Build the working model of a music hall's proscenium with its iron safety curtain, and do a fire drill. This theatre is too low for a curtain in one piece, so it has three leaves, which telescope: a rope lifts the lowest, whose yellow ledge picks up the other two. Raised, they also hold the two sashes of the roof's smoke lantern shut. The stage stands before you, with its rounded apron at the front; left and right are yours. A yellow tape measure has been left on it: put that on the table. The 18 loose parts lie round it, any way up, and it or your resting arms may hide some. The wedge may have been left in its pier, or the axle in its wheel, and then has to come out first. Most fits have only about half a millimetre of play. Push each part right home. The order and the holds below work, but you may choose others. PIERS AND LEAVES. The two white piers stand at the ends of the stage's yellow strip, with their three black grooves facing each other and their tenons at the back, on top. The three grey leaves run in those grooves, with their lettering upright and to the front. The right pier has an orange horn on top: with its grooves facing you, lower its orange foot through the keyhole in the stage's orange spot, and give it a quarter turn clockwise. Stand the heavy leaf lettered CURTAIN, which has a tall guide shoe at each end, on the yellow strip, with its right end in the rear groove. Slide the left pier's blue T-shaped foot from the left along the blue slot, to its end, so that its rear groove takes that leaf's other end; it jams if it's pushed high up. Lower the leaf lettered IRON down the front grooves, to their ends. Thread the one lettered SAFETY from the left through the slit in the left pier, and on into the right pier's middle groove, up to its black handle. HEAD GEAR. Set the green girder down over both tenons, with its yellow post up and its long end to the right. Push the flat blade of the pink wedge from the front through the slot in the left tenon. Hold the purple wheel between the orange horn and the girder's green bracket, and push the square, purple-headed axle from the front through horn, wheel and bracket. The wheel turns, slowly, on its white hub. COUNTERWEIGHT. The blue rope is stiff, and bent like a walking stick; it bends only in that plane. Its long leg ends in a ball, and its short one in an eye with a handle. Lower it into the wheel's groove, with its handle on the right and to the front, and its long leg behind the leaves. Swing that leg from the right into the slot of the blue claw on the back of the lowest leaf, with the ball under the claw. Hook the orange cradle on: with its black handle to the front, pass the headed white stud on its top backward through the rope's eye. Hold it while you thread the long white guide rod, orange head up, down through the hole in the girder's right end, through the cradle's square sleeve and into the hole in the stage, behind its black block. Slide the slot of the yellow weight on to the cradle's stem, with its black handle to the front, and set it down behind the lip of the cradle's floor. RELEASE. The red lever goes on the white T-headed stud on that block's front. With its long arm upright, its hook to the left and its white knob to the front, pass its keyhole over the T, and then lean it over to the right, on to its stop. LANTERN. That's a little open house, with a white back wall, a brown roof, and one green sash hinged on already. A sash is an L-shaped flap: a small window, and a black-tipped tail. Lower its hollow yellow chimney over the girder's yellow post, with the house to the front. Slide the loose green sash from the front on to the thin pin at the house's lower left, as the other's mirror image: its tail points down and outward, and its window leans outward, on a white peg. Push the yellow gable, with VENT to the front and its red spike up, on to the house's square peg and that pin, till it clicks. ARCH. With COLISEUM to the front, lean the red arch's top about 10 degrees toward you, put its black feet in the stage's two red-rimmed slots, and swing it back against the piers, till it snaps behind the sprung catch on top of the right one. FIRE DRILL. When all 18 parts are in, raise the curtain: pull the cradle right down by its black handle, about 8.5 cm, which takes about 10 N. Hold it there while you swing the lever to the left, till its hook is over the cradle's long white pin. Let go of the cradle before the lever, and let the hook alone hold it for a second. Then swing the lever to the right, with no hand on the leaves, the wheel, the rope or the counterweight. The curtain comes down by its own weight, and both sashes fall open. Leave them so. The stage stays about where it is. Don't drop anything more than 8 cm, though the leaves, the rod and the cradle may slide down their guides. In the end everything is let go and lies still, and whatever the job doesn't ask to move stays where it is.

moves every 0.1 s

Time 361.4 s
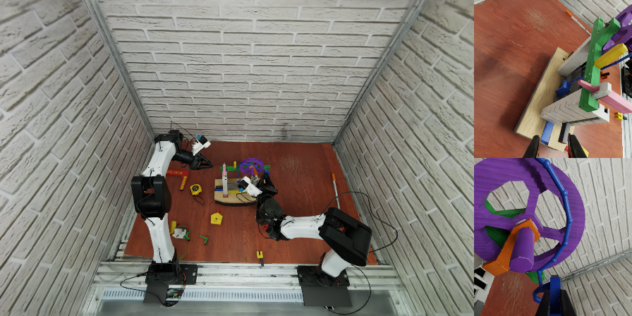C552 R534669364513494599538408490009 L474677382584554504533455417025

R497502503500500504492
R495503501500500504492
R493503499500500504492
R494502499
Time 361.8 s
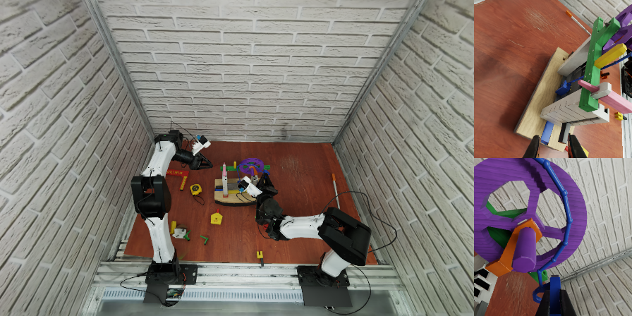C552 R534670364513495599541409490009 L474677382584554504533455417025

R496501500
R495499500
R495499500
R495499500
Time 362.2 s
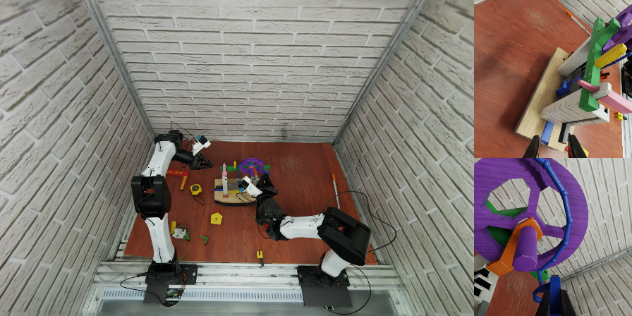C552 R534671364513495599542410490009 L474677382584554504533455417025

R495499500
R495498500
R496497499
R498497499
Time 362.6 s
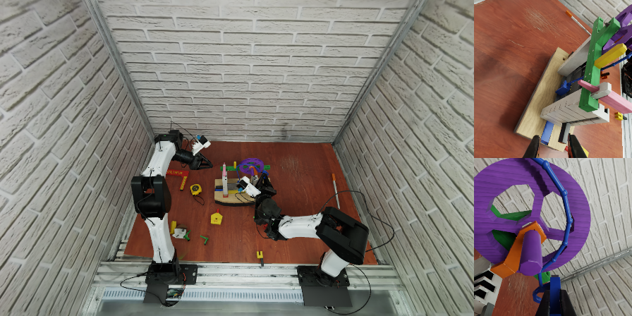C552 R533671364513495599542410490009 L474677382584554504533455417025

R500498500
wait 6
R501500502
R501499503500500501492
R500500502500499502492
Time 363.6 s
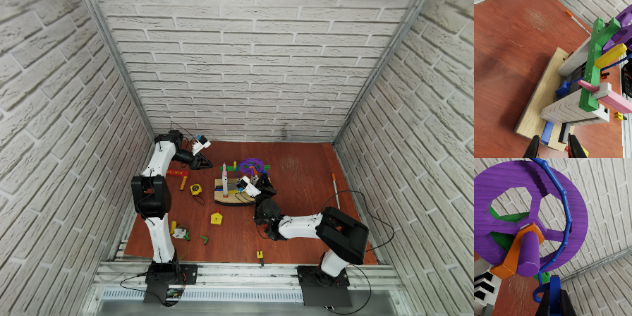C552 R533670364513495599544411489009 L474677382584554504533455417025

R499500500
R499501499500499502492
R500502498
R501503501500500502492
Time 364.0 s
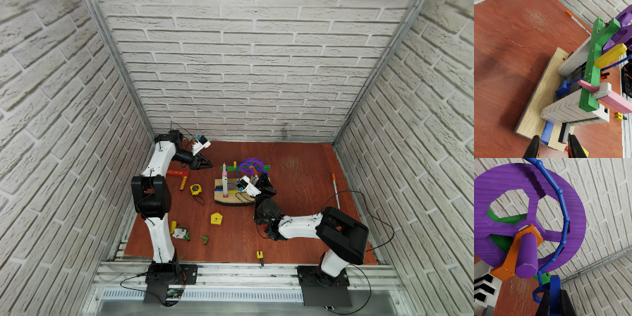C552 R533670364513495599545412489009 L474677382584554504533455417025

R502504502
R502504503500500502492
R502503503500500502492
R501502501500499502492
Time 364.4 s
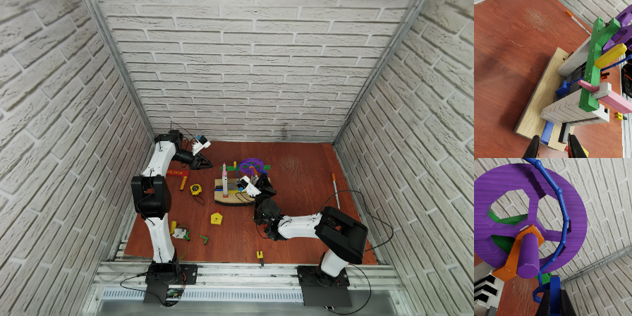C552 R533671364513495599548413489009 L474677382584554504533455417025

R500502499500499502492
R500503499500499502492
R501504499500499502492
R502504501500500502492
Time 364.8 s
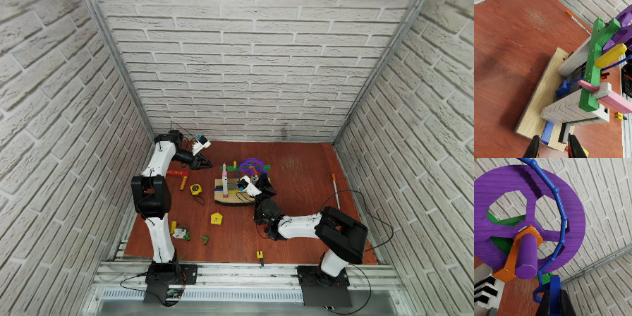C552 R533671364513495599550414489009 L474677382584554504533455417025

R503505502499500502492
R503505502
R502504501
R502504501
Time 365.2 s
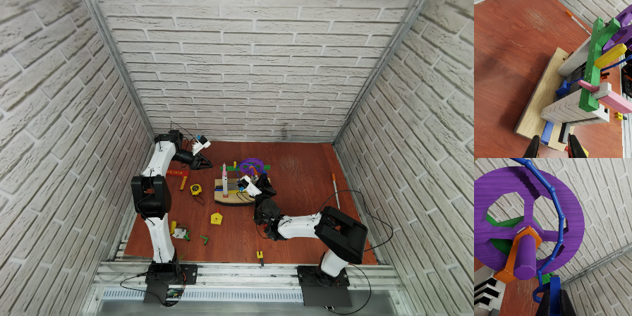C552 R533671364513495599553416489009 L474677382584554504533455417025

R502504501
R502504501
R502503501
R501503500
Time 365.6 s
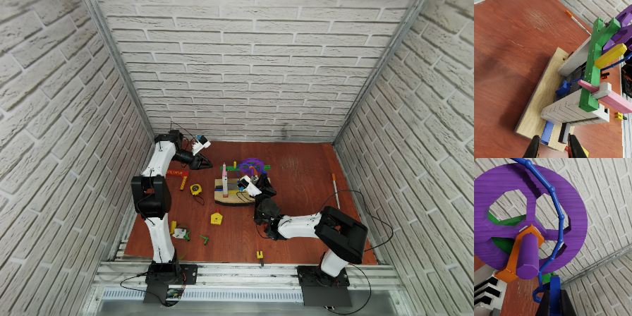C552 R533672365513496599552415489009 L474677382584554504533455417025

R501502500
hold
hold
hold
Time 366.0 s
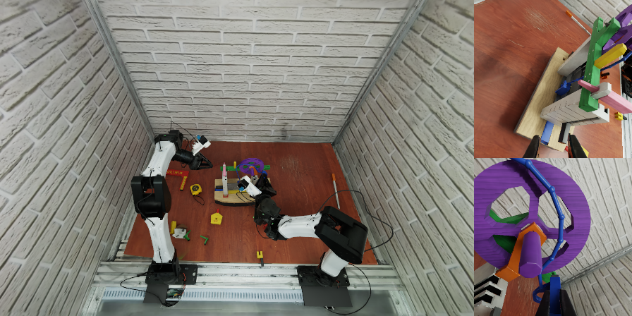C552 R533672365513496599551415490009 L474677382584554504533455417025

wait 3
R501499500501500501492
R502499501
R501499500501500502492
R499498498501500503492
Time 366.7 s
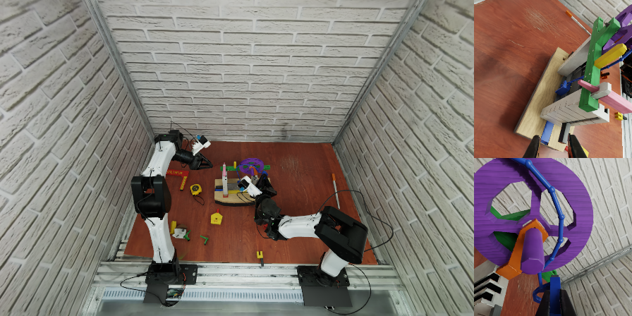C552 R533673365513496599551415490009 L474677382584554504533455417025

R499498497501500504492
R499498496501500505492
R501499499501500505492
R502499501501500505492
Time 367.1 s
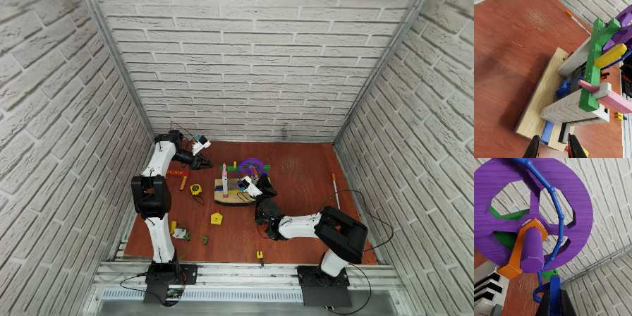C552 R533673365513496599552415490009 L474677382584554504533455417025

R502498501501500505492
R500497501501500505492
R499497499501500505492
R499496498501500504492
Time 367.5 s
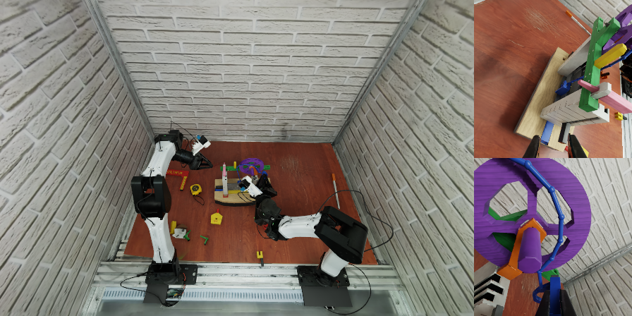C552 R533673365512496599555417490009 L474677382584554504533455417025

R499497497501500504492
R499497497501500504492
R500498499501500505492
R502498500501501505492
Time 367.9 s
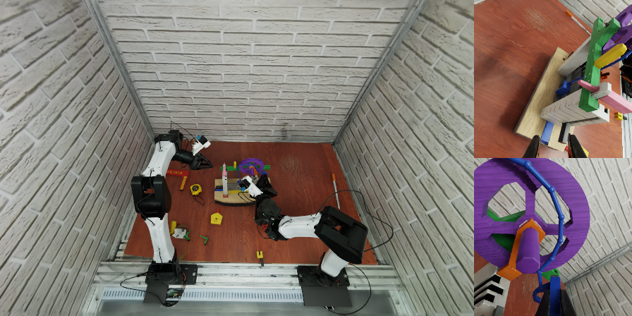C552 R533673365512496599557418490009 L474677382584554504533455417025

R502498501501501505492
R501498501501500504492
R499498499501500504492
R499498497501500504492
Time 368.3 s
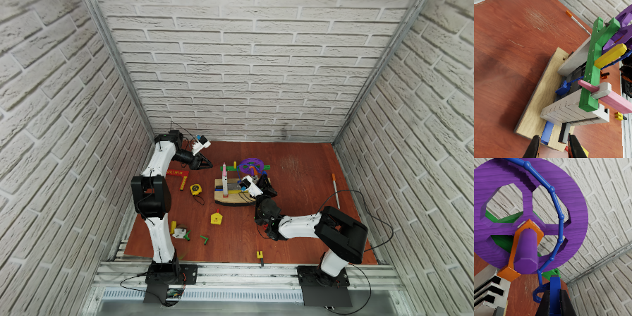C552 R533673365512496599559420490009 L474677382584554504533455417025

R499498497501500504492
R499498498501500503492
R500498499501501503492
R500498499
R500498499
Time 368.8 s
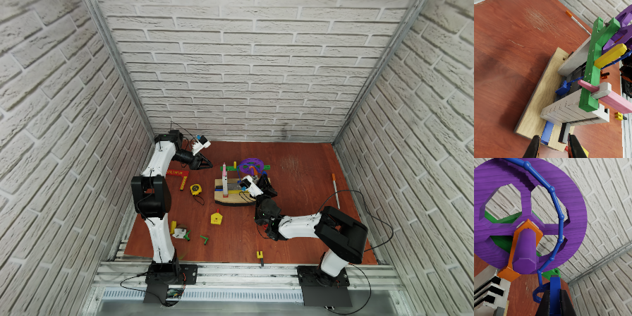C552 R533673365512496599560421490009 L474677382584554504533455417025

R500498499
hold
hold
hold
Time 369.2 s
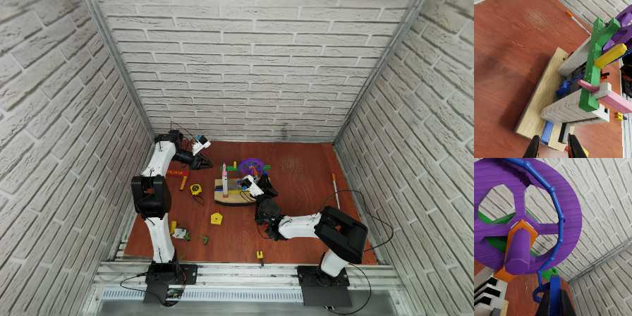C552 R534673365514496599562422488009 L474677382584554504533455417025

hold
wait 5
R498500500
R497500500
R498500500
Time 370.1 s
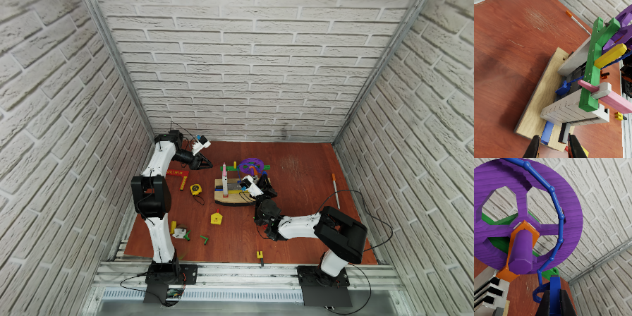C552 R533673364513496599562422488009 L474677382584554504533455417025

hold
R499499500501500499492
hold
R499500499
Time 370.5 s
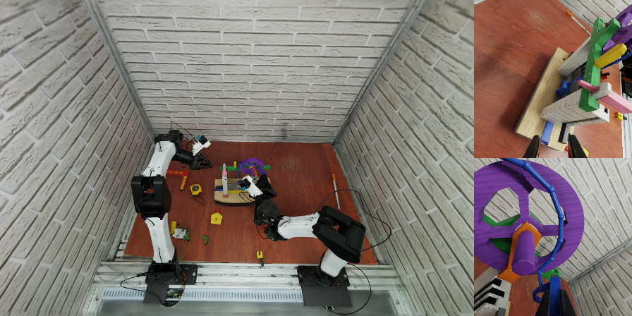C552 R533673364513495599562422488009 L474677382584554504533455417025

hold
R500499499501501499492
hold
hold
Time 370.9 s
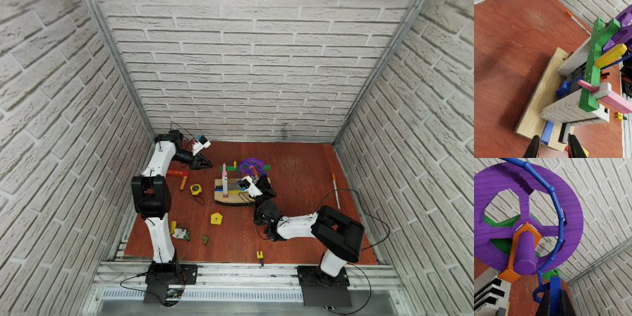C552 R533673364514495599561422487009 L474677382584554504533455417025

R499500500501501499492
R499500500501501501492
hold
hold
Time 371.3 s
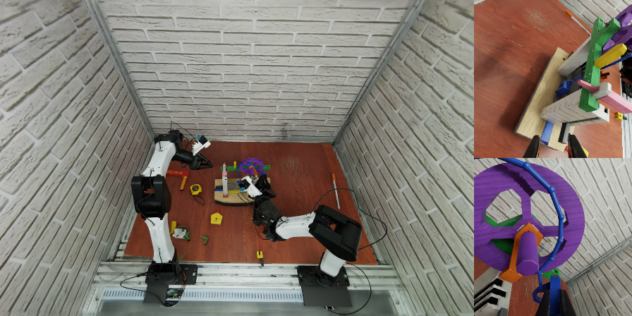C552 R533673364514494599561422486009 L474677382584554504533455417025

R499500500501500502492
R499501500
R498502500500499502492
R498502500500499502492
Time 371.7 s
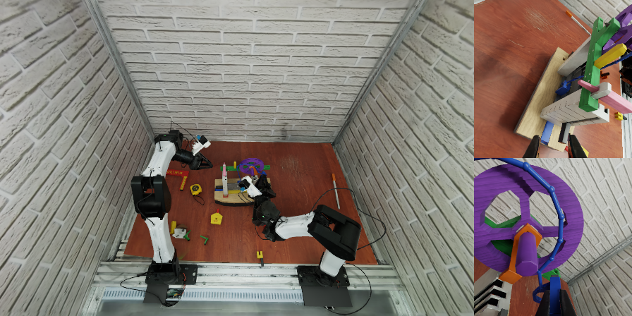C552 R532673364515493599562423486009 L474677382584554504533455417025

R498502500500499503492
R498502500500499503492
R498503500500500503492
R498503501499500503492
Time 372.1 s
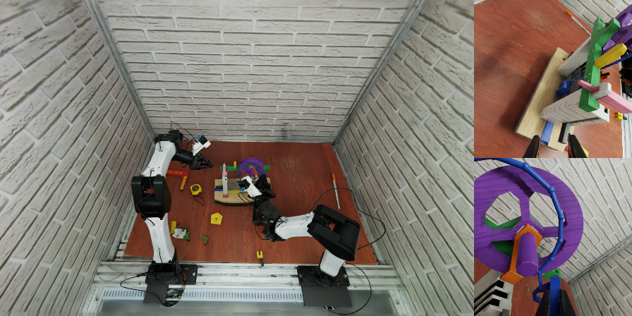C552 R532673364515493599563424486009 L474677382584554504533455417025

R498503501499500503492
R499503501499499503492
R499504500499499503492
R499505500
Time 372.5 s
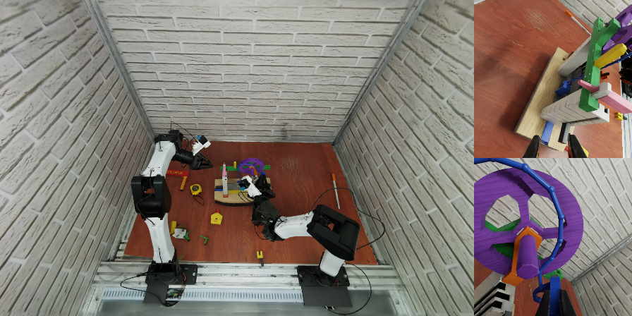C552 R532673364515494599565426485009 L474677382584554504533455417025

R498504500
R498504500499500502492
R498504500
R498504500
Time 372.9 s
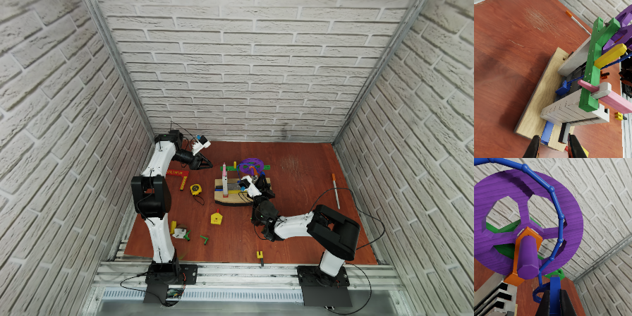C552 R531673364515494599567427486009 L474677382584554504533455417025

R499505500499500501492
R499505500
R499504500
R499503500
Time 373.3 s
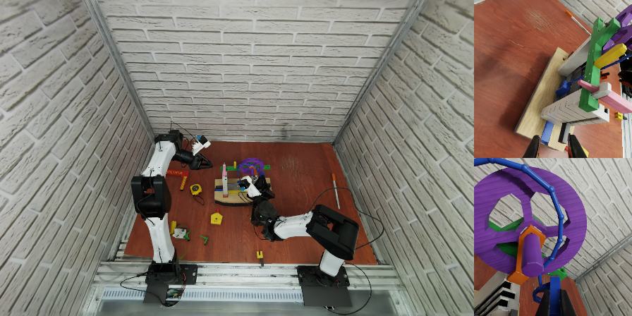C552 R531674364515495599568428486009 L474677382584554504533455417025

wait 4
R501500501
R502499502
R501500501500500501492
R500500500
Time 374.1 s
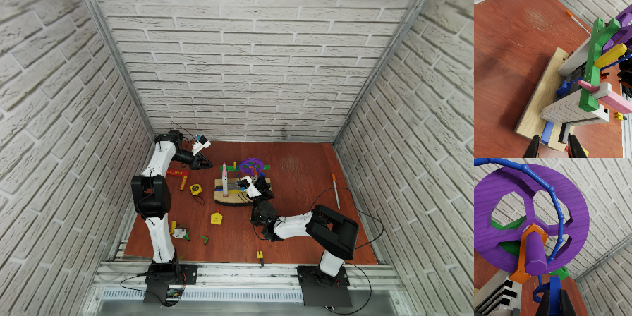C552 R531675364515495599568428486009 L474677382584554504533455417025

R500499499500500502492
hold
hold
R500499500500499502492
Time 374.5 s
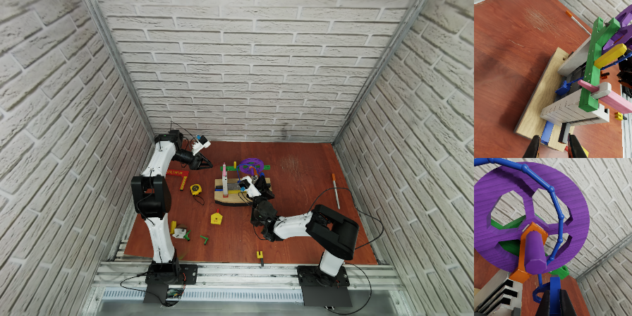C552 R531675364515496599569429486009 L474677382584554504533455417025

R501498500
R501498501500500502492
R501498502
R501497502
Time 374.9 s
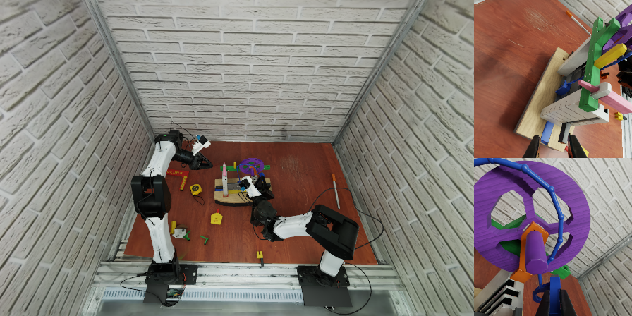C552 R531676364515496599570430486009 L474677382584554504533455417025

R501497502501500502492
R501497502
R501497502
R501497503
R501497503501500503492
R501498502
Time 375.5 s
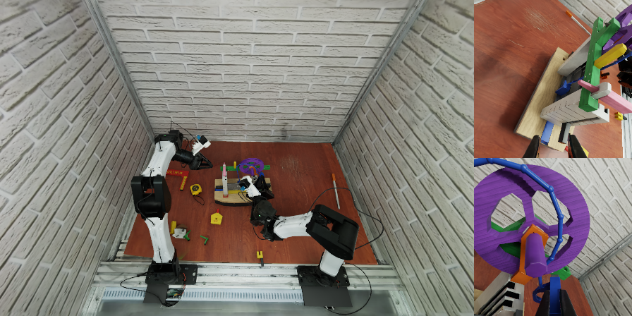C552 R531675364515496599571431486009 L474677382584554504533455417025

R499499500
R499499499500499502492
hold
hold
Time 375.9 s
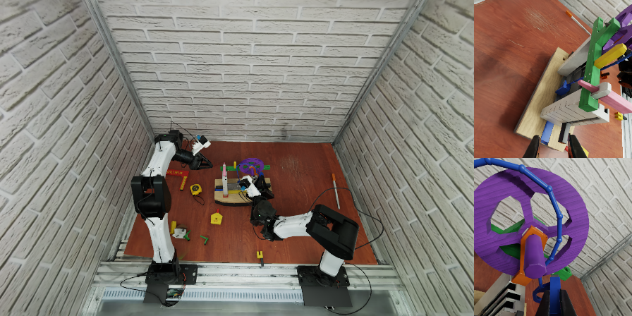C552 R530675364515496599572432487009 L474677382584554504533455417025

R500499499500500501492
hold
hold
hold
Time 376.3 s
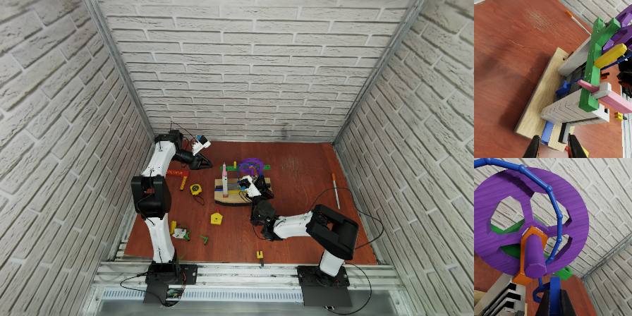C552 R530675364514496599573433487009 L474677382584554504533455417025

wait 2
R501498499
R502498499
R501498499
R501499499
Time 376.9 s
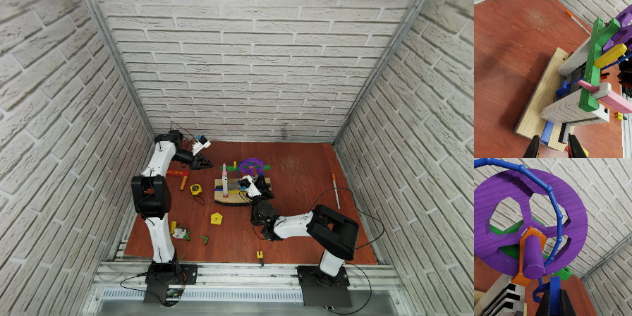C552 R530675364514496599573433487009 L474677382584554504533455417025

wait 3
R501497500500500501492
R500494499
R500491499
R499491500500500502492
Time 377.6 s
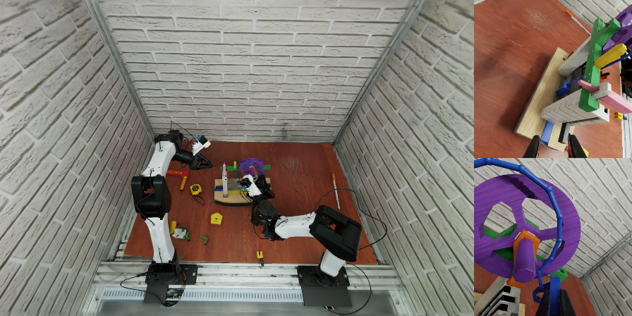C552 R531673364515496599573433486009 L474677382584554504533455417025

R498491500
R497490500
R496487500
R495483499500500498492
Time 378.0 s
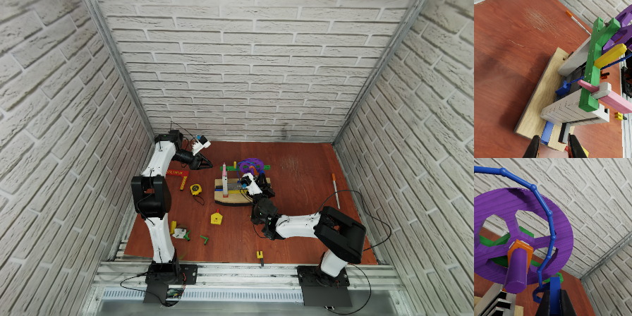C552 R531670364515496599574434486009 L474677382584554504533455417025

R494481499
R494481499499500496492
R494482499499500494492
R494482500498500493492
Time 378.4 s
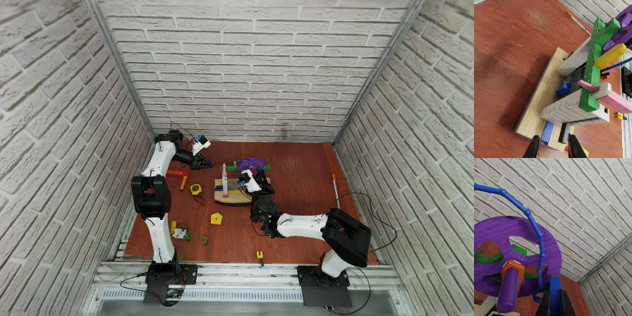C552 R529664364514496599573433486009 L474677382584554504533455417025

R493482500498501492492
R491480500498501491492
R490479499498501489492
R490478499498501488492
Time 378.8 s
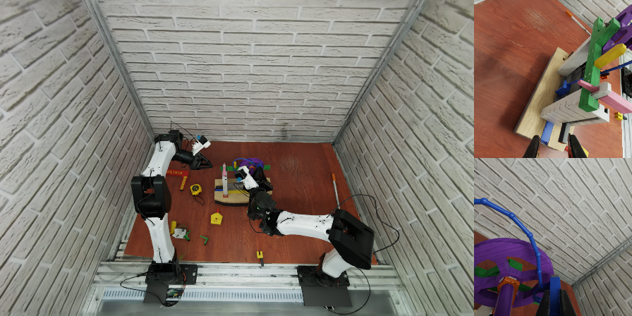C552 R527658364514496599570429487009 L474677382584554504533455417025

R490477500498501487492
R490477500498501487492
R490477500498501487492
R490477500498501487492
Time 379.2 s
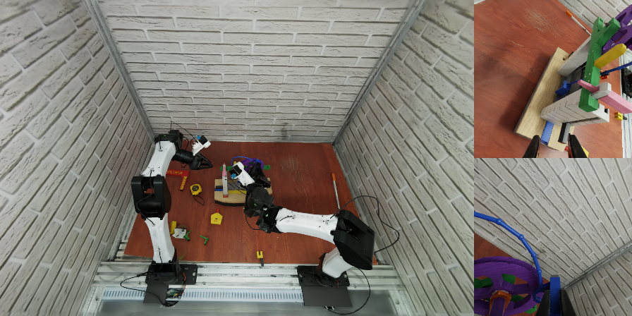C552 R523651364515496599561422488009 L474677382584554504533455417025

R490476500498501487492
R488476501498500487492
R487478502497499486492
R485480503497499486492
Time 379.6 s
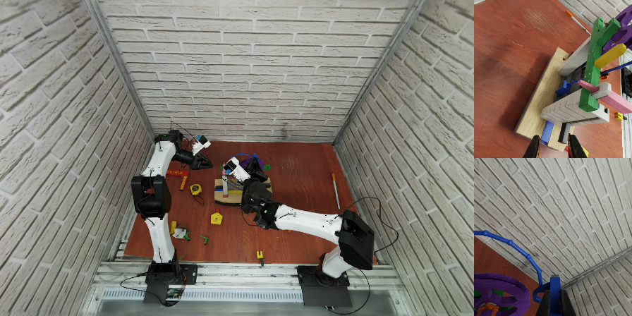C552 R520642364514496599553416489009 L474677382584554504533455417025

R484482504497499485492
R483484504497498485492
R482488505497498485492
R481492506496498485492
